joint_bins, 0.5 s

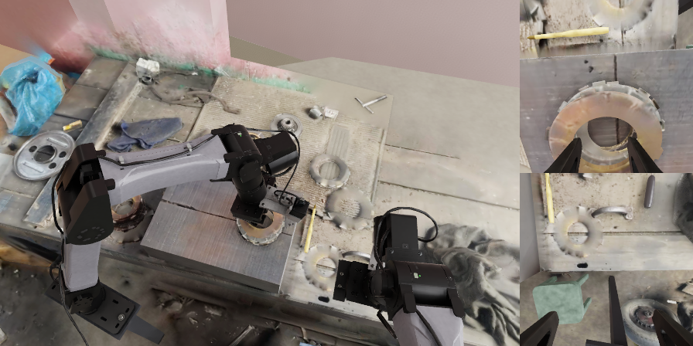R joints 22 77 69 -68 3 9, 250 -214 175, 23 5 -97, 22 -98 0, 91. L joints -38 114 100 -68 8 45, 314 43 127, 2 -18 -98, -99 -12 0, 46. Camera 8 -110 861, 47 24 -85, 45 -89 0

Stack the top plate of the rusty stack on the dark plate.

128 128 128 128 128 128 255 128 135 129 127 128 128 182
